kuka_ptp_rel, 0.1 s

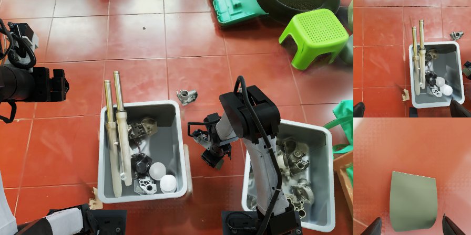R joints 19 145 55 0 0 -30, 283 -151 31, 1 1 -100, 76 -65 0, 66. L joints 13 77 100 -84 7 10, 278 296 561, 49 -1 -87, 2 -100 2, 92. Camera -26 4 1056, 43 0 -90, 1 -100 1

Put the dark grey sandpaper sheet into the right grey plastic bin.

R: PTP_REL {A1 0.00, A2 0.29, A3 0.17, A4 0.09, A5 0.00, A6 0.00}
R: GRIP(65.9)
